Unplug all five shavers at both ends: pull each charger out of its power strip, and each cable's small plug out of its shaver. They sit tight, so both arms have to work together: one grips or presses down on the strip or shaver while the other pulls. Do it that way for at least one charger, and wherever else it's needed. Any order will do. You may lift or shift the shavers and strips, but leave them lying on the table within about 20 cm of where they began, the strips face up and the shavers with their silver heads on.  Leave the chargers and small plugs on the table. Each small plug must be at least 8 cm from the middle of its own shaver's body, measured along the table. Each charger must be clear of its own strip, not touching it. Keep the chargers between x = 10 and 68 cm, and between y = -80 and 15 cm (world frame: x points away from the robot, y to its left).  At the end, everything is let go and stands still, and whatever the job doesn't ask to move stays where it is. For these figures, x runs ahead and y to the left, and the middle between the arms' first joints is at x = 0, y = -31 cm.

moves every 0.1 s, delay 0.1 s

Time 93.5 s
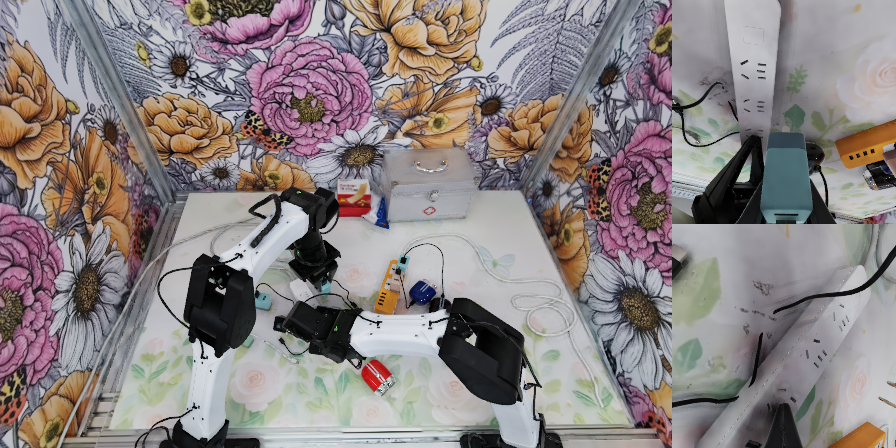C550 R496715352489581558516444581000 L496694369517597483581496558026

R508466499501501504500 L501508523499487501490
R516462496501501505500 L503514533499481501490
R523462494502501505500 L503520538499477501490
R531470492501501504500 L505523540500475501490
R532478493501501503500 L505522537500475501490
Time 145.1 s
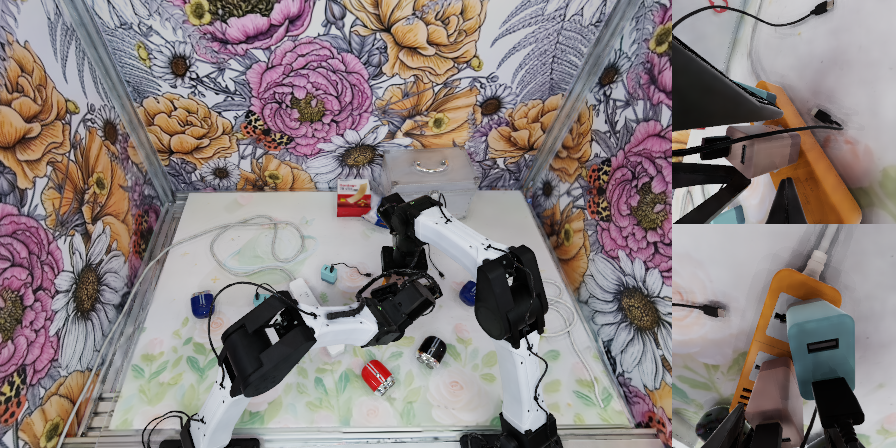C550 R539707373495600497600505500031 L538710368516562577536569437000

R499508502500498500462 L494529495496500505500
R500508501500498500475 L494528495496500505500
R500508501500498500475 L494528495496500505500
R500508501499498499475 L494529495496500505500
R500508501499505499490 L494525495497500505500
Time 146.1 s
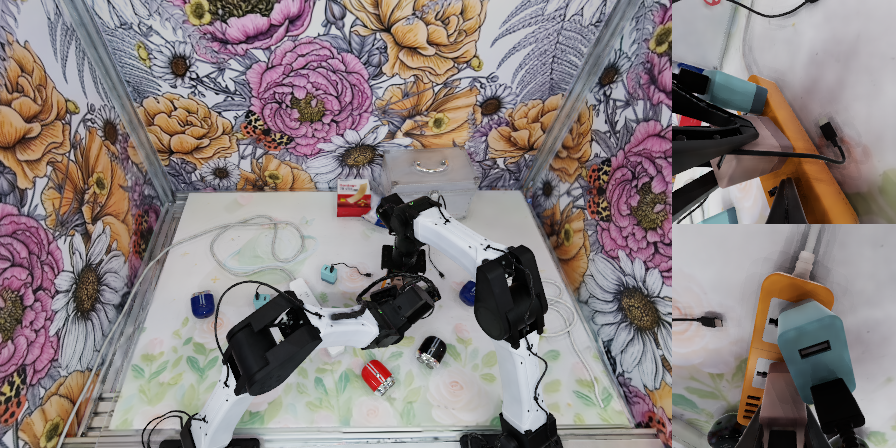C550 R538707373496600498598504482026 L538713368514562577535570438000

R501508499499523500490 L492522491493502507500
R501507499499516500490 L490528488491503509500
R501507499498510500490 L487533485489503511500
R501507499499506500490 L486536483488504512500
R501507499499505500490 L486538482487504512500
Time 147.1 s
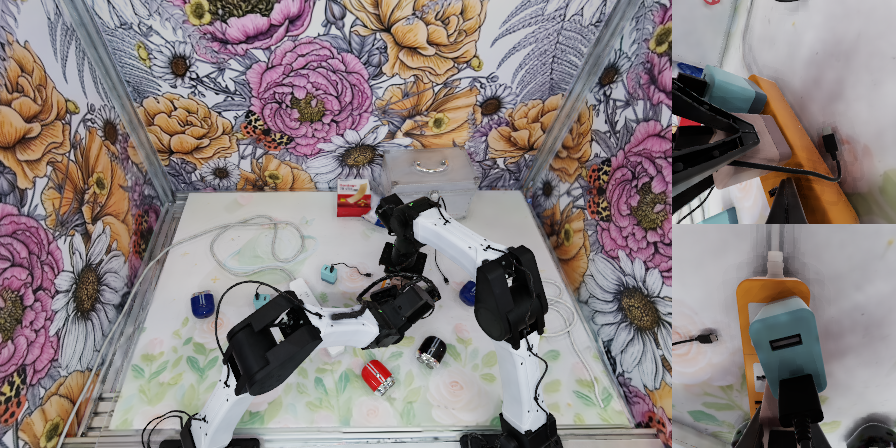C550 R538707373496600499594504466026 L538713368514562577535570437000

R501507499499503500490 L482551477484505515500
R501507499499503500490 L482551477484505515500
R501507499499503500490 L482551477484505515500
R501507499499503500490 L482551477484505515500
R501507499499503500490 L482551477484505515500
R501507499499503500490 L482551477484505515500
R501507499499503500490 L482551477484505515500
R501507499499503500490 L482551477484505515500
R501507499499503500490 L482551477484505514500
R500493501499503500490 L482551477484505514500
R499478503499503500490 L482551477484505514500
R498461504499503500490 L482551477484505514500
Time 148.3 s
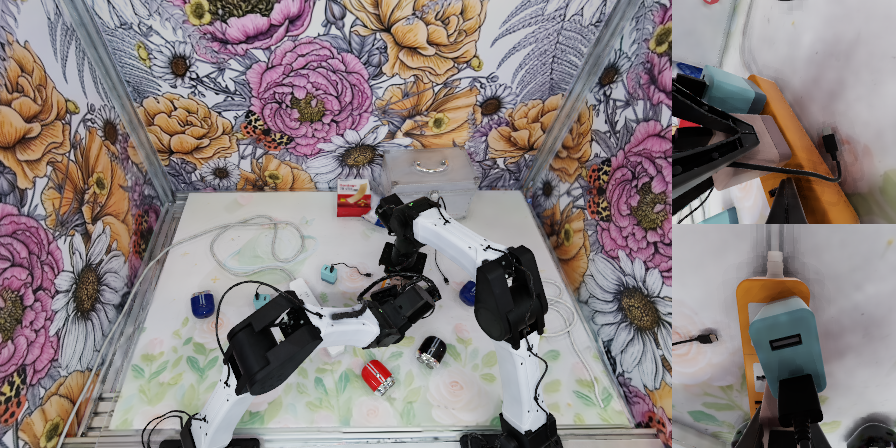C550 R537707374496600498594503465026 L538713368514562577535570437000

R498445503500503501490 L482551477484505514500
R499446502503503502490 L482551476484505514500
R499448499504503504490 L481552473483506515500
R499451497505503506490 L480555471482506516500
R498453497505503506490 L479556470481506517500
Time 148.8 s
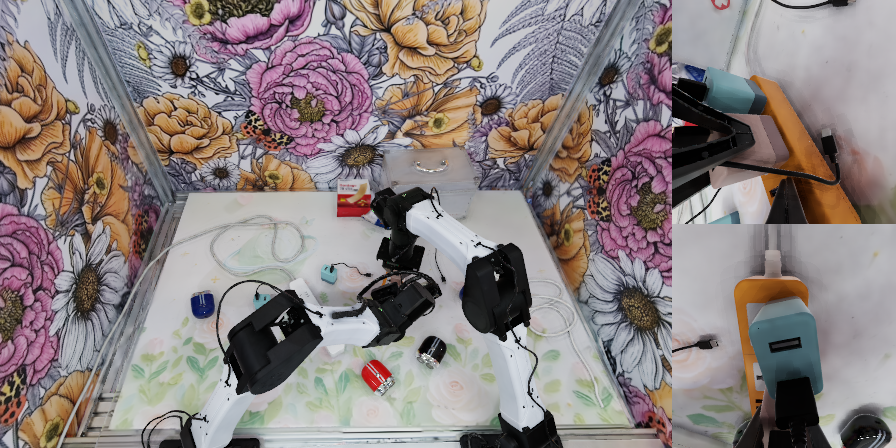C550 R538705376502600495594496466026 L539712370515560579537570439000

R497454496504503507490 L478557470481506518500
R497454496504503507490 L478557470481506518500
R497456496504503507490 L477558469481507518500
R496461494504502507490 L477560468480507518500
R501483496 L479551472482506515500
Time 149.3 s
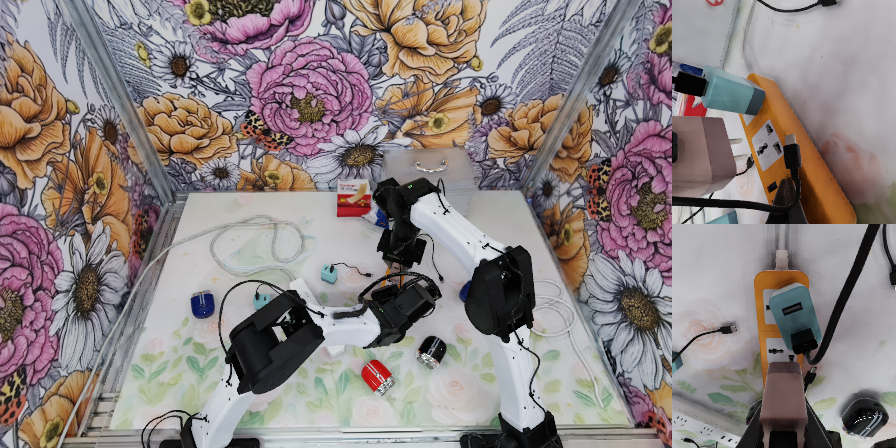C550 R535690375493600501593508464025 L539713370514561578536570439000

R504514497497500496490 L479551472482506515500
R503531502494500494490 L480551472482506515500
R502531504495500495490 L479551472482506515500
R503523504497500496490 L479551472482506515500
R502511504 L479551472482506515500
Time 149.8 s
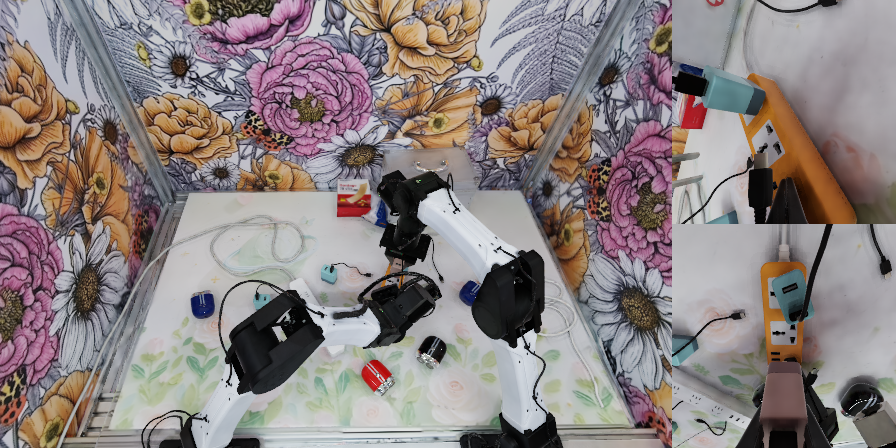C550 R536693373495600496593503463025 L539713370514561578536570439000

R500501506503499499490 L479551472482506515500
R500498505 L479551472482506515500
R500498503 L479551472482506516500
R501498501 L479551472482506516500
R500498500 L479551472482506515500
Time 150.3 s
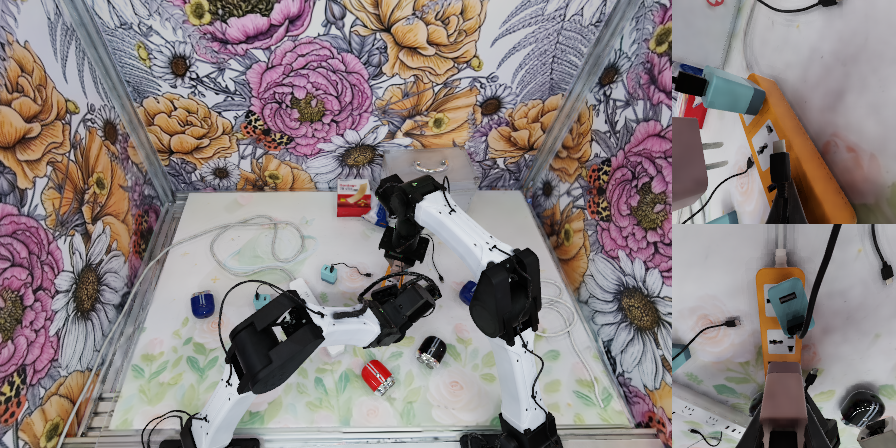C550 R536693375496600499593503463025 L539713370514561578536570439000

R500498499 L479551472482506515500
R500498499 L479551472482506515500
R500498499 L479551472482506515500
R500498499 L479551472482506515500
R500498499 L479551472482506515500
R500498499 L479551472482506515500
R511501497499500501490 L480537472486507512500
R523504494498500502490 L481523473490508509500
R531506492497501502490 L482509474493509507500
R534501496498501504490 L485496477496509505500
R531500496501501505490 L491483483499507503500
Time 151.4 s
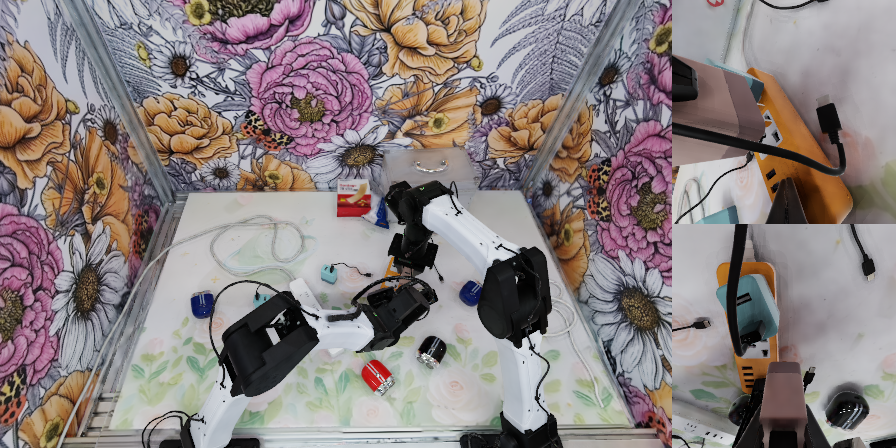C550 R546697371497600493592500462025 L535713366517561577534570437000

R527502492501501505490 L496470488501506501500
R526504489501501505490 L501458493503504498500
R525504491502501505490 L504445497506503495500
R527507488503503504490 L509436501506502494500
R529510485504504503490 L511432504505500494500
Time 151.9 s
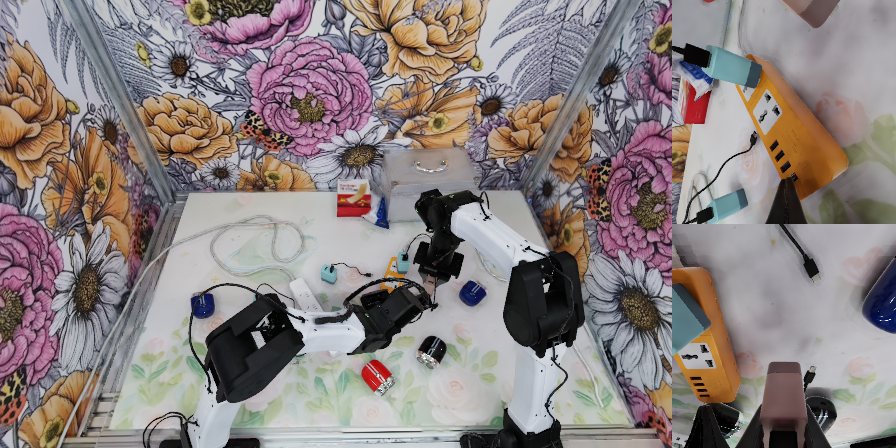C550 R559701366496599491591500459025 L532709364517563576529571435000

R529511483505505502490 L513432506503499495500
R520506491506503502490 L511441505503499495500
R516506494507504502490 L508443506501497496500
R514507496507504501490 L506447506500496498500
R515509493506504500490 L508446507500495497500
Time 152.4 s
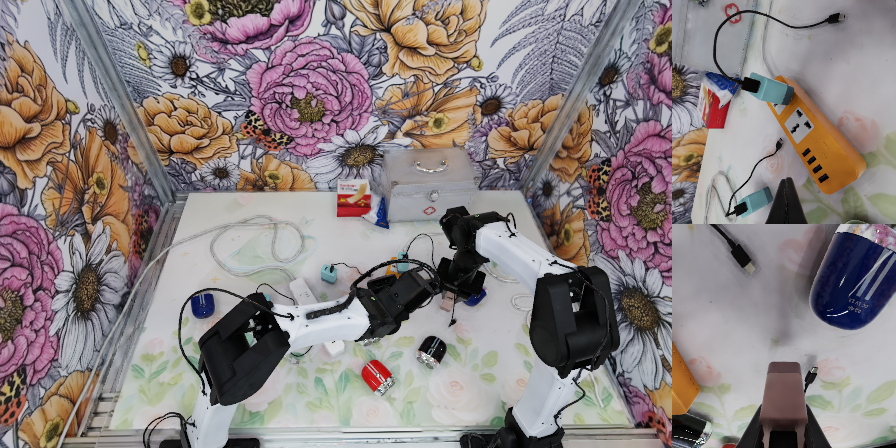C550 R568706358495600494589502454025 L536695366516564575529570435000

R514506495506504499490 L507454506500495498500
R512504498506504499490 L502470504499495500500
R508502501505503500490 L499482502498496502500
R505503503504503500490 L497485500
R503505504503502500490 L498483501
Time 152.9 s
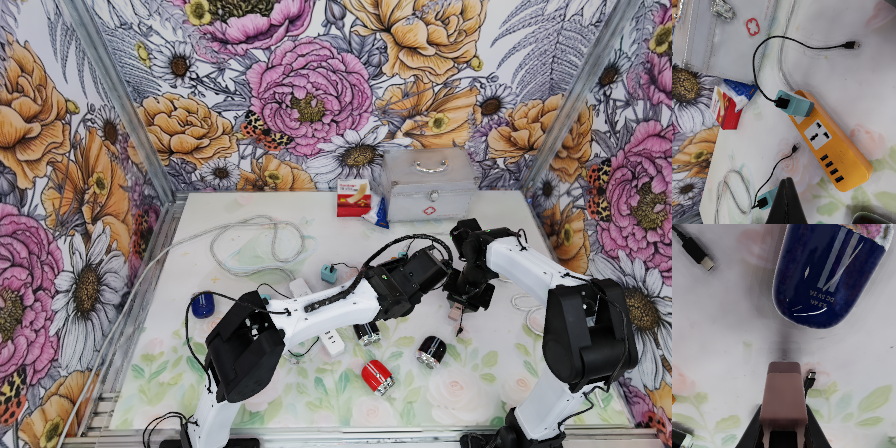C550 R572709355495600497588503452025 L538687368513566574530568434000

R502507504502502500490 L499481502503498497500
R502508503 L502479503504498496500
R502508503 L503478504504499495500
R502509501 L502479503504499495500
R502507501501502500518 L502482502503499496500
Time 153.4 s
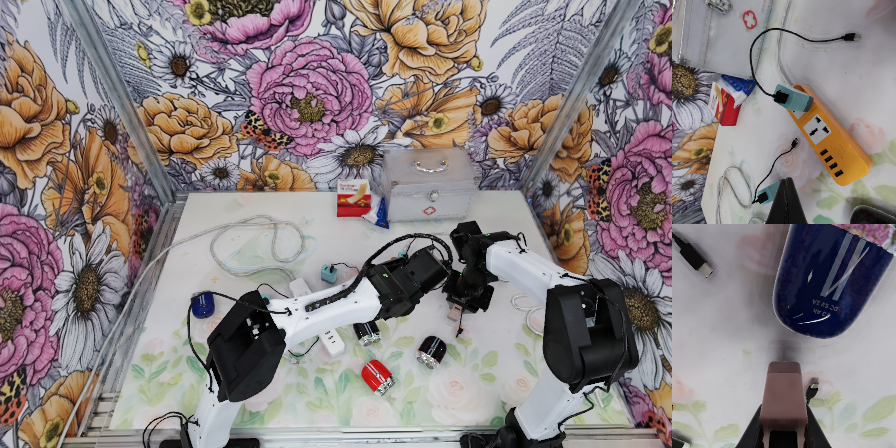C550 R572711356495600499588504452025 L538686368512566574531568434000

R502506501500502500518 L501485501503499497500
R502504501500502500516 L501486501502500497500
R502503501 L500489500
R502503501 L500492499
R502503501 L501494499
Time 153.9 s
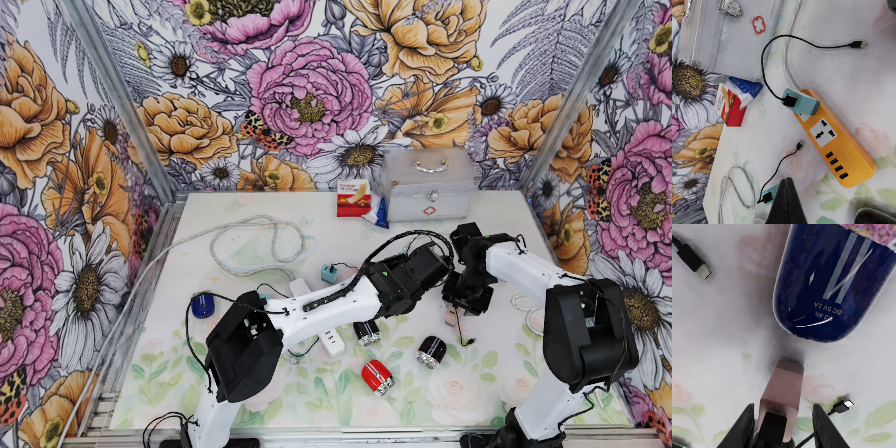C550 R572712356495600500588504452042 L538683368512565575533569435000

R502503500 L501498500
R502503500
R501503499
R500502499
R500502499
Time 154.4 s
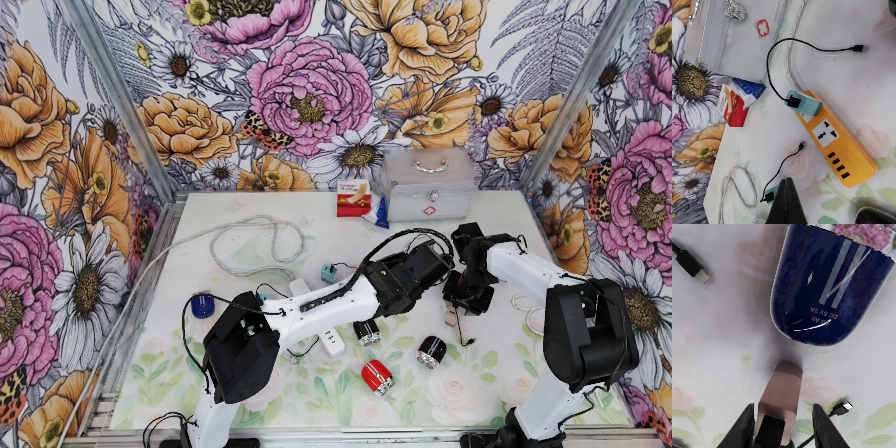C550 R572712356495600500587504451042 L538682368513564576533569436000

hold
hold
hold
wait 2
R500485500
R500470500
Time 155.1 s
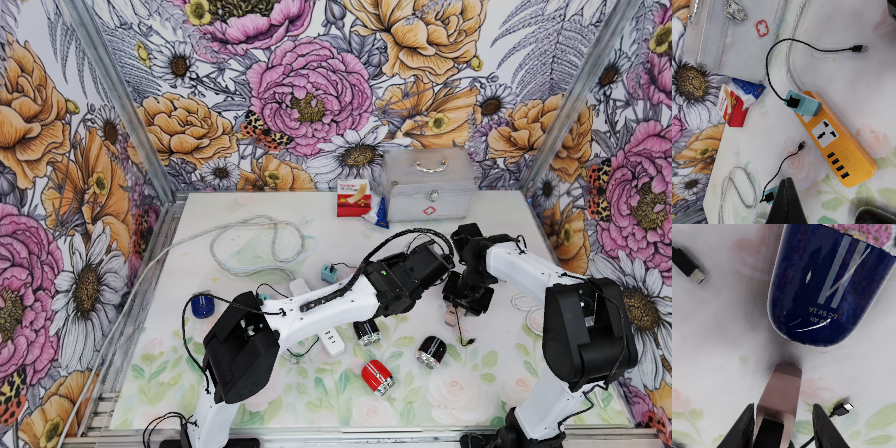C550 R572713356495600500587504450042 L538682368513564575533569435000

R500468501
R499458502
R500452498
R500445497
R499447506500496501500 L498501498502506501500
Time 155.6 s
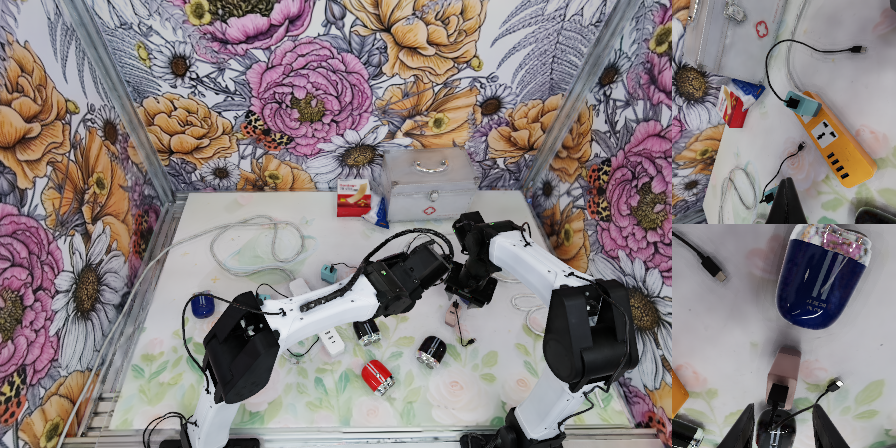C550 R572701358495600499587504450042 L538682368513564575533569435000

R498454512498492502500 L495500496504513502500
R493466520496487502500 L494505496505517506500
R487480522494484502500 L495505498506518509500
R478489522495481502500 L503507503506516512500
R472490523498479503500 L505515505506515515500
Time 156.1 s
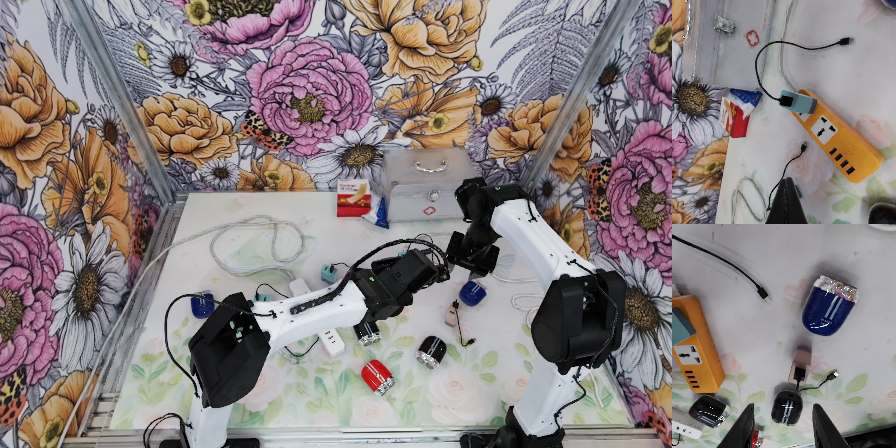C550 R570689370495600498592504461042 L537684368522562576514575435000

R475490514500482503500 L503516504504510513500
R471491515502481503513 L503526508502507517500
R468493516503480502513 L503537512501505521500
R470494518504482502507 L502536512501503519500
R466497519505481502500 L499537513500501521500
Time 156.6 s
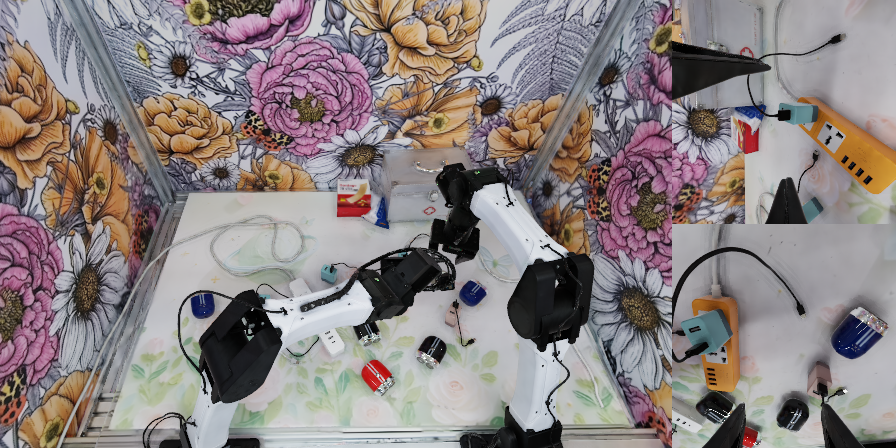C550 R561688378494600501597506479054 L540690371520562576497578437000

R468497517505482502500 L498533514501499522500
R468495519506482502500 L499530515501498521500
R475495513505486502500 L494527509500498518500
R479496511504487502500 L491528505499498517500
R481496510504488502500 L491525505499498516500
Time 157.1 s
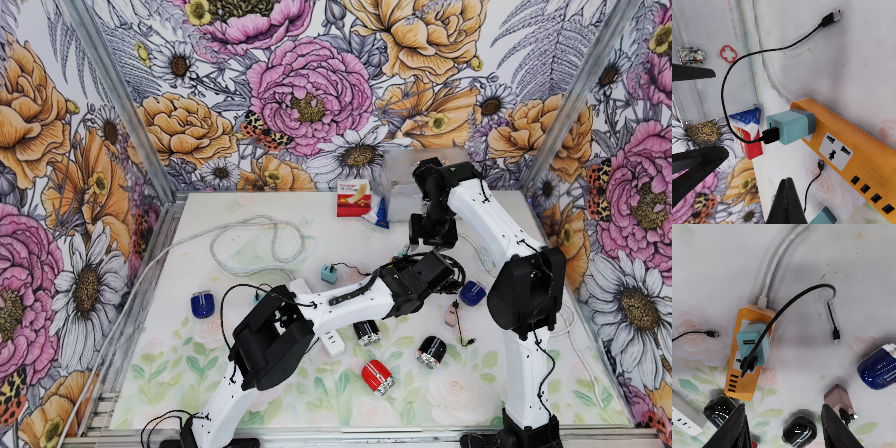C550 R552689384493600505600507495054 L542697376510563577483578439000

R481495511505489502500 L494524506499497515500
R480496508504489501500 L493525505499497514500
R482496508504490501500 L492525503499498513500
R483495509505491501500 L491524501499498513500
R486496508504492501500 L492522502499498512500
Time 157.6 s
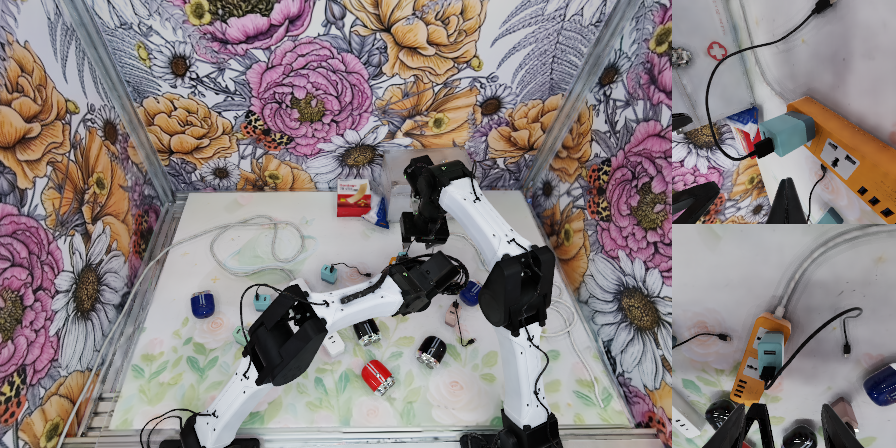C550 R548690387492599506600508503054 L543700379504563578478576440000

R486495508504492501500 L493520502499498512500
R486495509505492501500 L493521501499498511500
R488496506504494501500 L492520499498498510500
R490496504503495501500 L491519498498498509500
R491495504503496501500 L491517497498499508500
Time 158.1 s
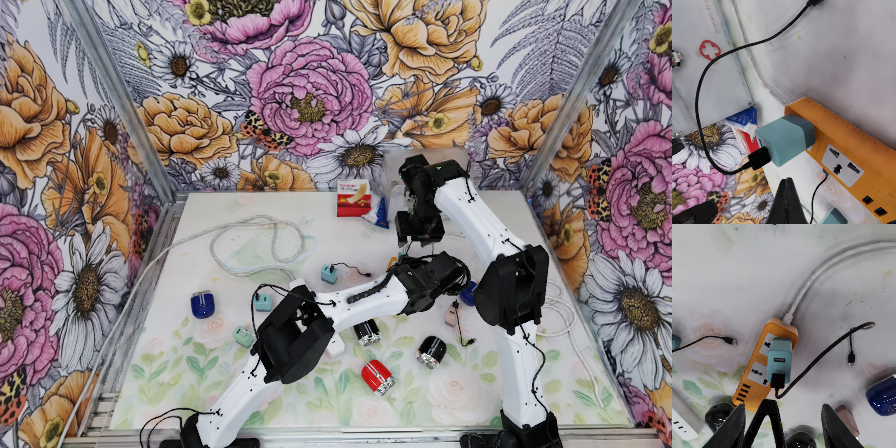C550 R547690388492599508599507507054 L543702380500562578474576440000

R492495504503496501500 L491516497499499507500
R492495504503496502500 L492516497499499507500
R492495504503496502500 L492516497499498507500
R493495503502496501500 L492516497498499506500
R494496502502497501500 L494514497498499505500
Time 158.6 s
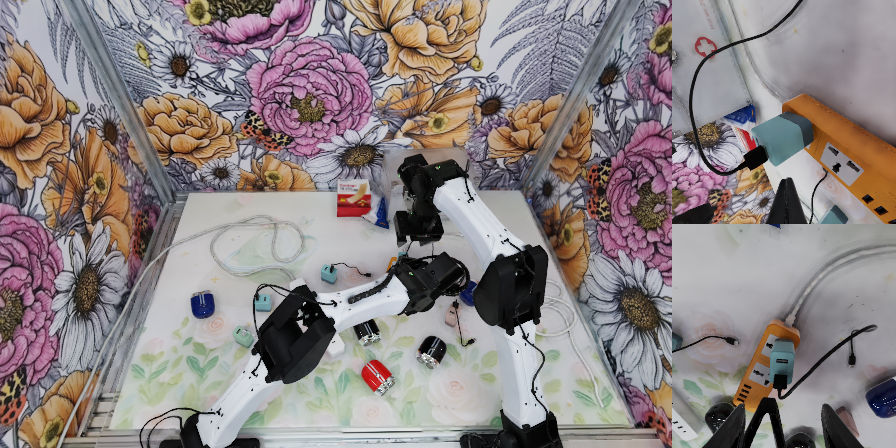C550 R546689389492599509599508510054 L542704380497563578472574439000

R497499500 L497507497
L498503498
R501501498
R501501497
R501501498
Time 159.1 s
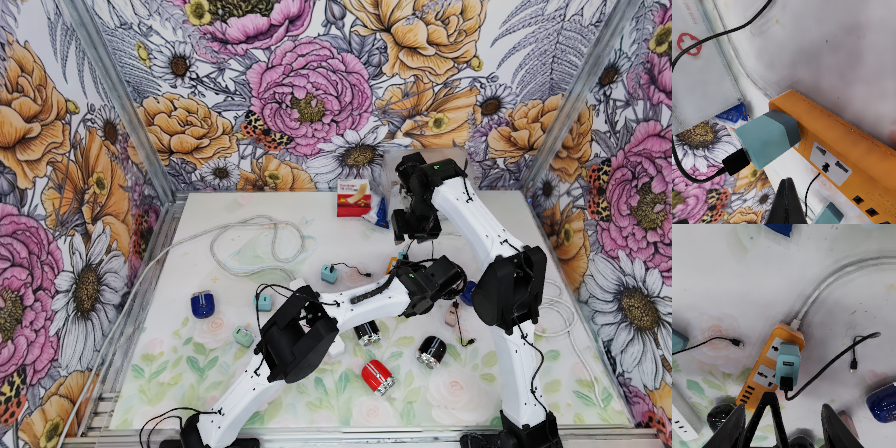C550 R545689389491599510599508512054 L541705380495563577470573439000

R501501498
hold
hold
R501497500
R501497500
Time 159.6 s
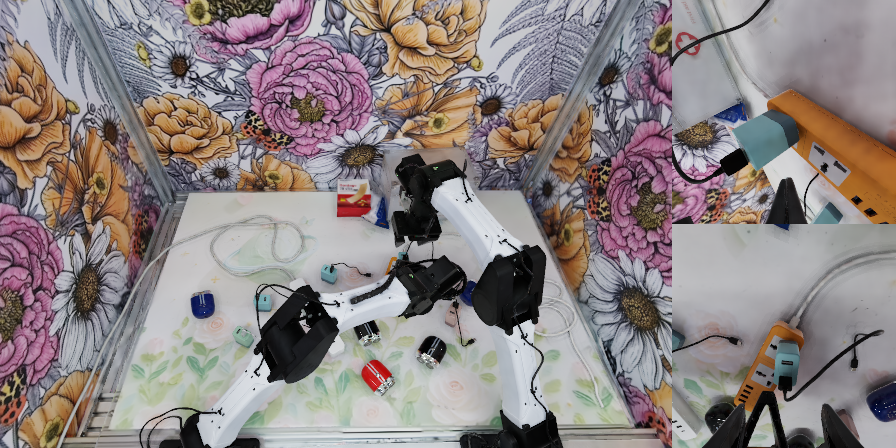C550 R545690389492599509599507512055 L540706380495563577471573438000

R500497500
R500497500
R500496500
R500497501
R500497500
R500497500
R500497500
R499508501499501500500
R498520501498501499500 L501502500
R498531501496501499500 L501513502
R498537502496501499500 L501524504
R497536504497501499500 L501529504
R497538504496501499500 L503526503
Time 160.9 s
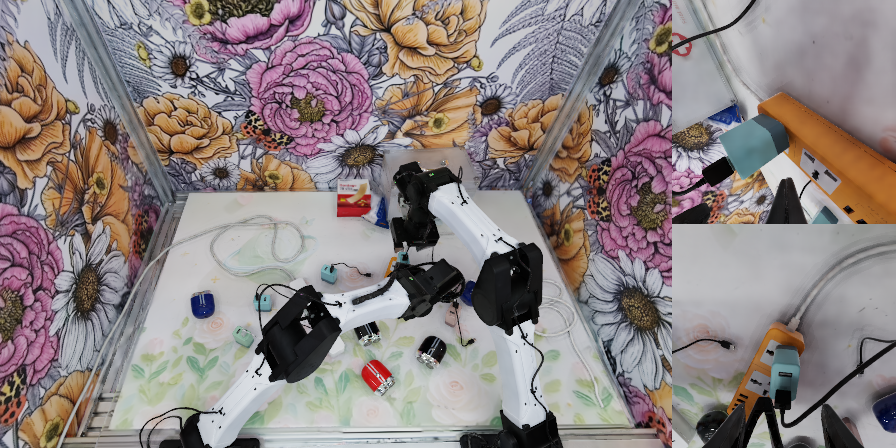C550 R545697389493599507599507512055 L540712379494564577469572437000

R498535504496501499500 L504517504
R498536503495500498500 L504514504501501497500
R499535501495500498500 L503516502
R499532499495501498500 L501518499497502500500
R500527498495501498460 L500518498496502502500
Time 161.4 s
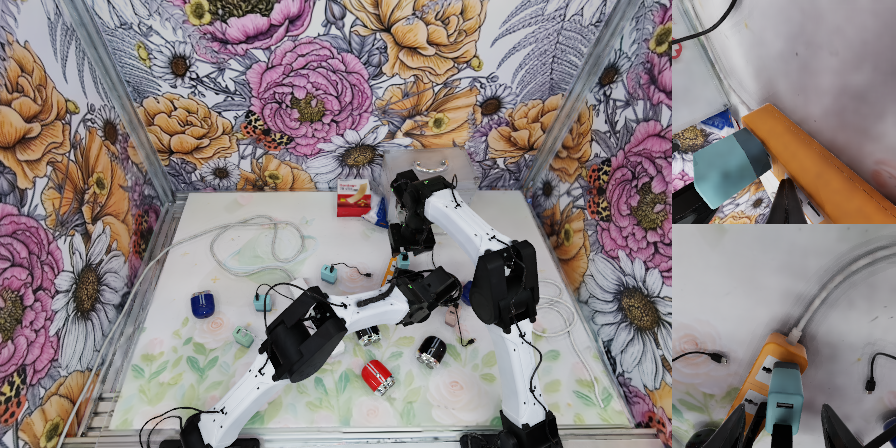C550 R545704389493600506599506512045 L541714381495561579472575440000

R499522499496501499460 L499518498495502502500
R499520499496500499463 L499518498496502502500
R500520499496500498474 L499518497495502502500
R501520498495500498474 L499518497495502502500
R501520498495501498474 L499518497495502502500
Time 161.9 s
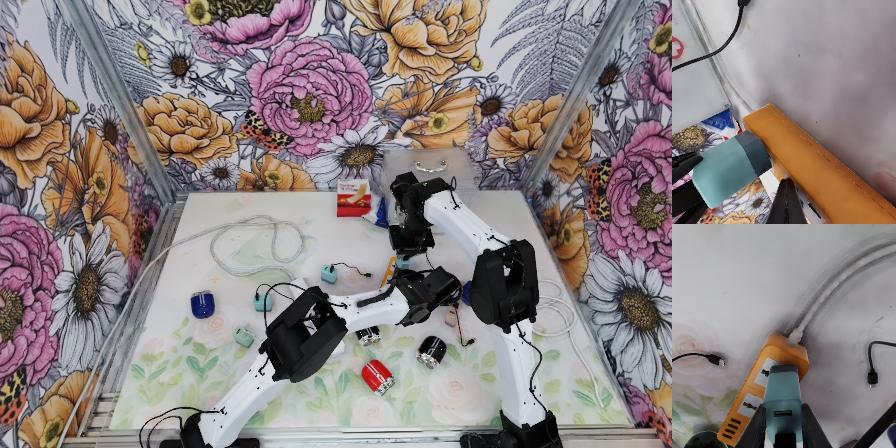C550 R544704390493600506599507512026 L541714381495561579472575440000

R501520498495508498490 L498517498496502502500
R501519499496515498490 L498517498496502502500
R501519499496520499490 L498517497496502502500
R501519498496523499490 L498517497495502503500
R501519497495525499490 L498517497495502503500
R501519497496526499490 L498517497495502503500
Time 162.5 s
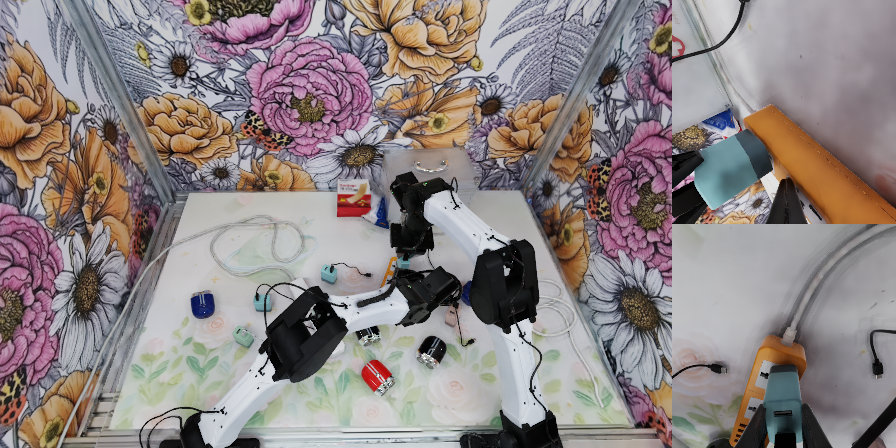C550 R544704390494600506599507491026 L541714381495561579472576441000

R501519497496523499490 L496525493492503505500
R500519497496520499490 L494532490489504506500
R500519497496516499490 L493537487487505508500
R499519497496513499490 L492541486486505509500
R499519498497510499490 L492543485485505509500
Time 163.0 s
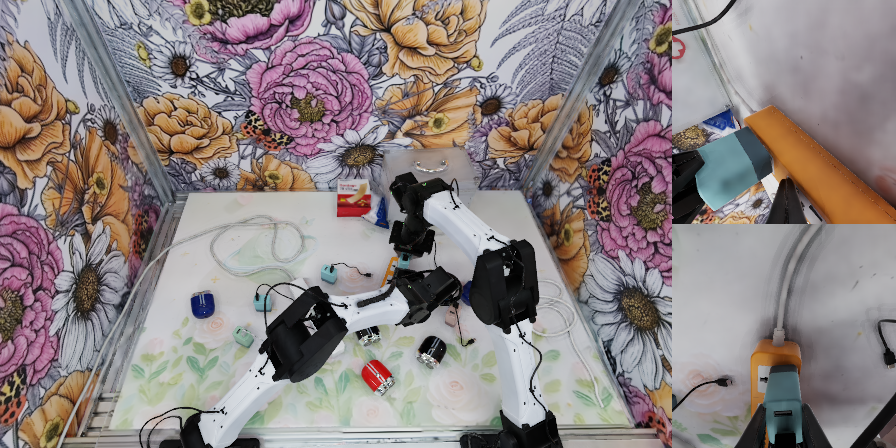C550 R544704390495600507595507469026 L541714381495561579472576441000

R498519498497507499490 L492543485485505508500
R498519498497505499490 L492546484484505508500
R498519498497503499490 L491549483484506509500
R498519498497502499490 L491551481483506509500
R498519498497501499490 L490554481482506510500
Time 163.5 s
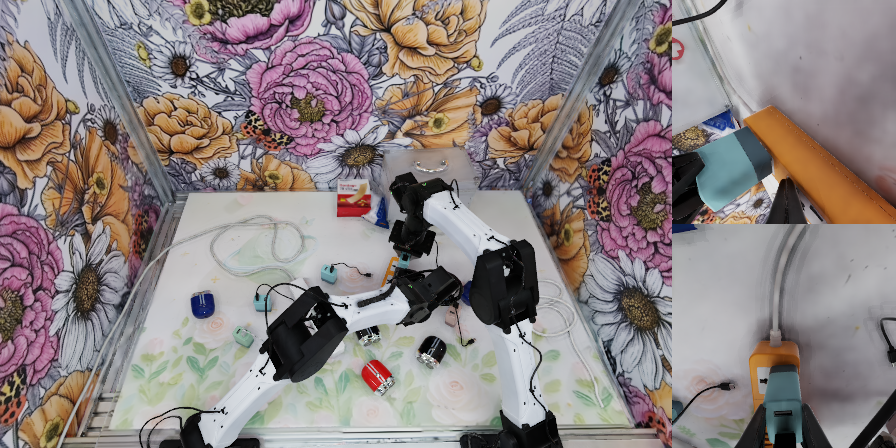C550 R544704390495600507593507463026 L541714381495561579472575440000

R498519498497501499490 L490557480481506510500
R498519498497501499490 L490557480482506510500
R498519498497500499490 L490557479482506509500
R498519498497500499490 L489556479482506509500
R498519498497500499490 L489557479482506509500
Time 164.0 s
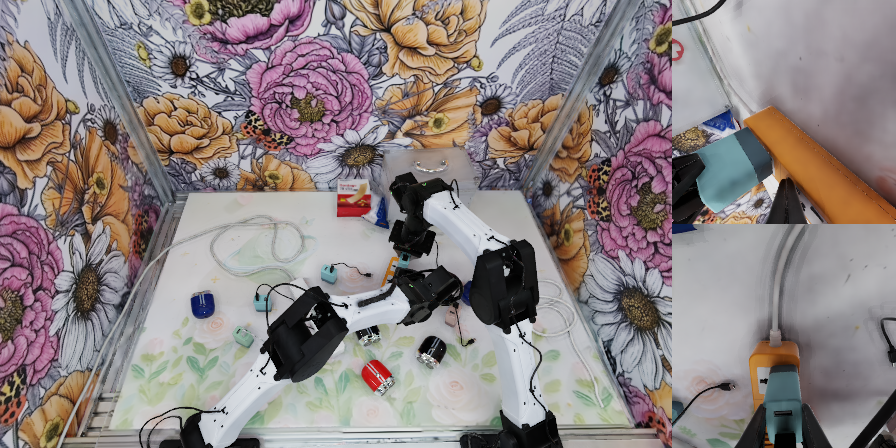C550 R544704390495600507593507463026 L541714381495561579471575440000

R498519498497500499490 L489557479482506509500
R498519498497500499490 L489557479482506509500
R498519498497500499490 L489557479482506509500
R498519498497500499490 L489557479482506509500
R499505501497500499490 L489557479482506509500
R499490503497500499490 L489557479482506509500
R499467504500500500490 L489557479482506509500
R499445503504500502490 L489556479482506509500
R500446501506500502490 L489557478481506510500
R500449501508500503490 L489557476481507511500
R500454500508500503490 L487560474480507513500
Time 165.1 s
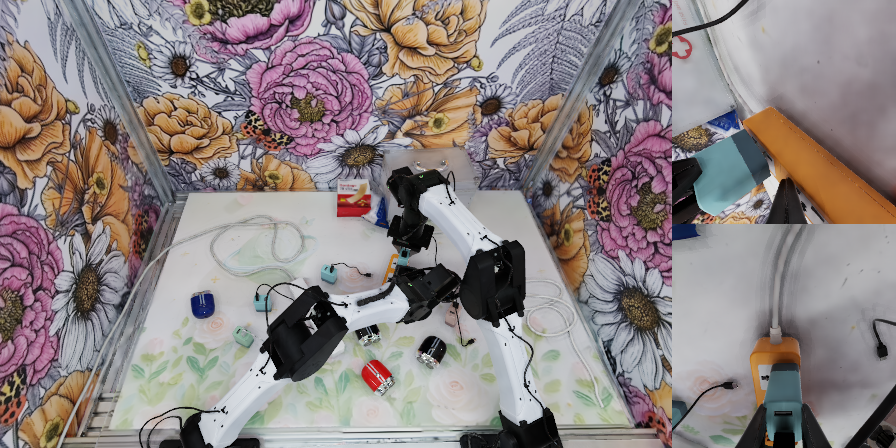C550 R544701391498600504593503463026 L542714382496561579473576441000

R499459499507500504490 L485556475482506513500
R500469498505500503490 L485556475481506512500
R501478497503500502490 L486557475481506512500
R501482498 L486557475481506512500
R500487499 L485557475481506512500
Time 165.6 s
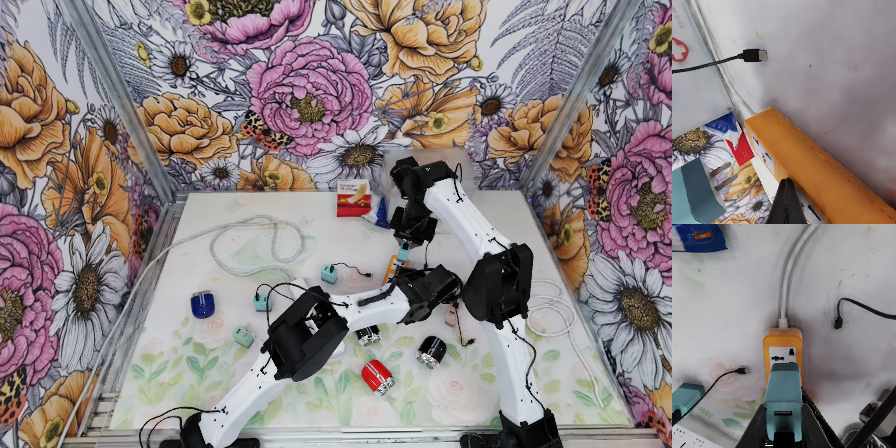C550 R543692391495600508593508463026 L542714382496560580473576441000

R500492501 L485557475481506512500
R500498501 L485557475481506512500
L485557475481506512500
R500504500 L486557475481506512500
R500504500 L485557475481506512500
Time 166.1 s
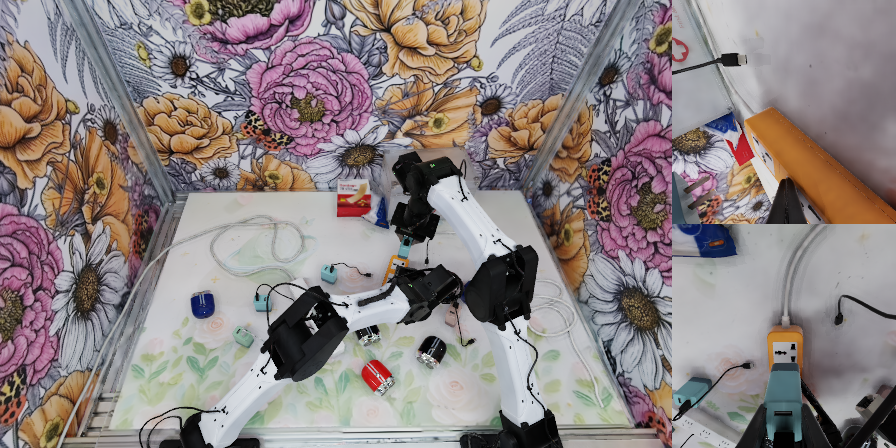C550 R543690391494599510593509463026 L542714382496560580473576441000

R500504500 L486557475481506512500
R500504500 L486557475481506512500
R500503500 L485556475481506512500
R500503500 L486557475481506512500
R500503501 L486557475481506512500
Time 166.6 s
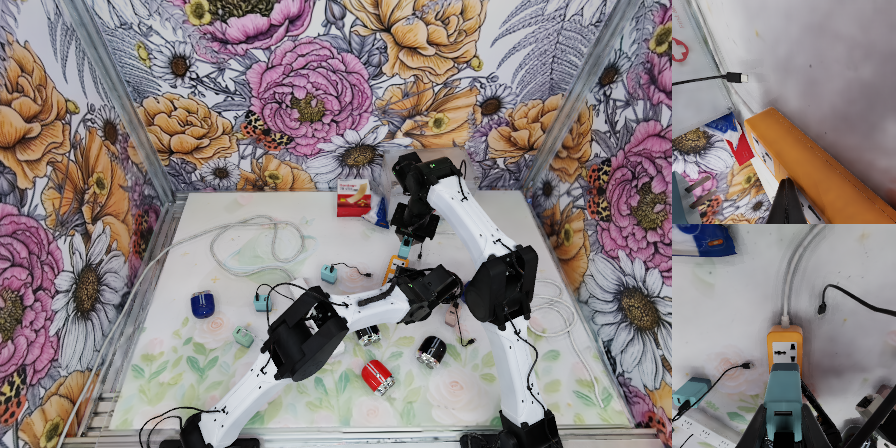C550 R543690391494599510593509463026 L542714382496560580473576441000

R500502501 L485557475481506512500
L485557475481506512500
L485557475481506512500
L485557475481506512500
L486557475481506512500
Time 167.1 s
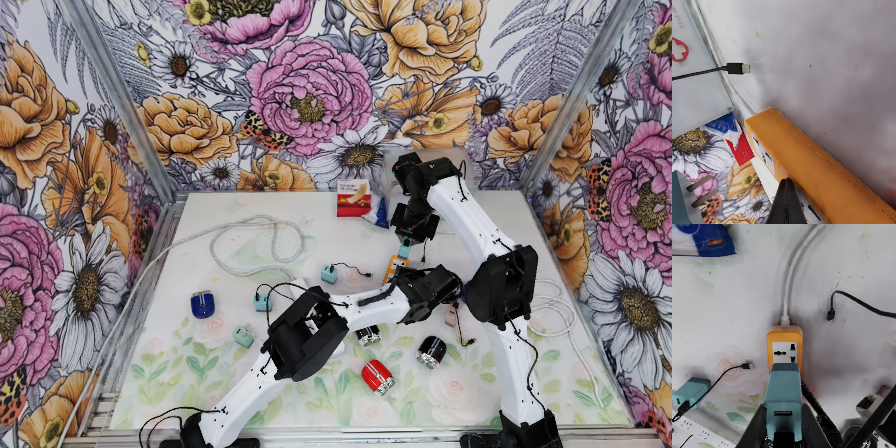C550 R543690391494599510593509463026 L542714382496560580473576441000

L486557475481506512500
L486557475481506512500
L485557475481506512500
L485557475481506512500
L486557475481506512500
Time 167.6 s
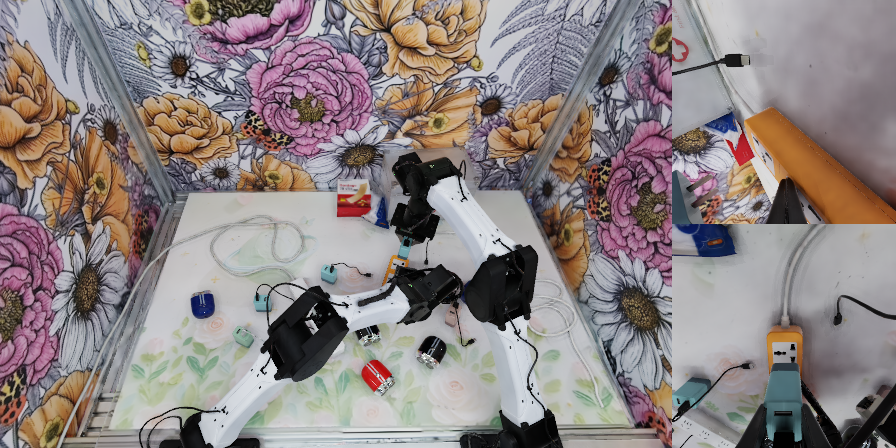C550 R543690391494599510593509463026 L542714382496560580473576441000

L485557475481506512500
L485557475481506512500
L485557475481506512500
R510506500500496499490 L489543480484505510500
R521511500499492499490 L491529485487504508500
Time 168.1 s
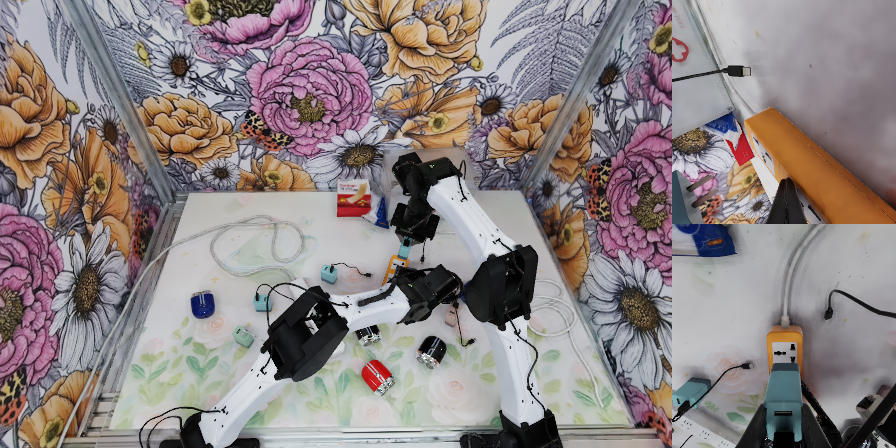C550 R543690391494599510593509464025 L542714382496560580473576441000

R530515499499488499490 L494515491490504506500
R527504501501491500490 L495514491491504506500
R530498504504488501490 L496502493494503505500
R530498503505484501490 L498488496497502503500
R529501500503483501490 L498482498498501502500
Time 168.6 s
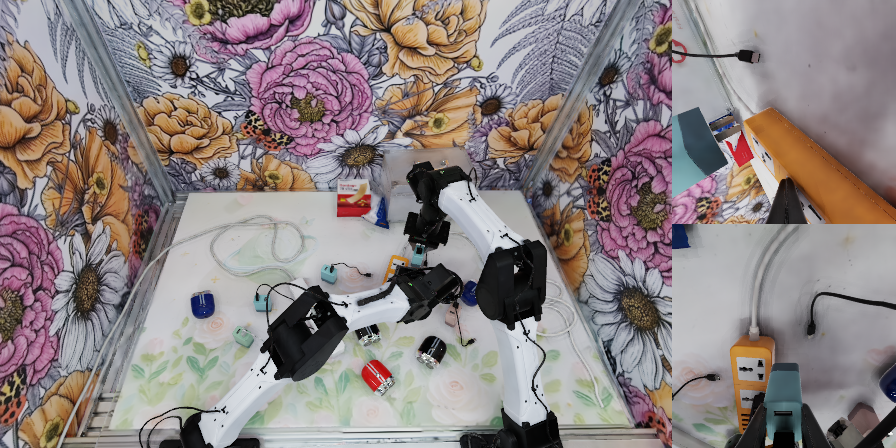C550 R554698390495600504596506474025 L542714382496562579472575440000

R534506501503481500490 L499477498
R533508502503480500490 L500474498
R528507500502481500490 L501472499
R523505501503481501490 L503468500
R518503501503482501490 L504465502503500497500
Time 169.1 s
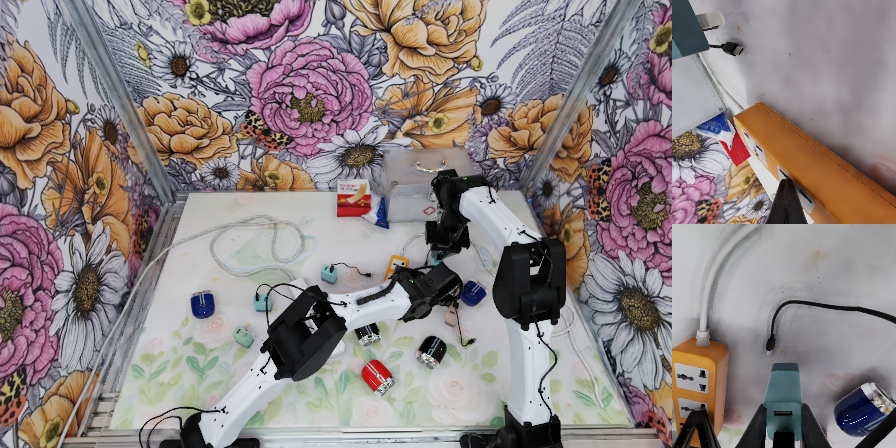C550 R568705390495600502600505492025 L540714380493566575468570436000

R514503499502483501490 L506463502504500496500
R512500499502485501490 L507462503504500496500
R507501499502489501490 L507464503504500495500
R504503498502493501490 L507465503505500495500
R502504497501496501490 L506470503504500495500
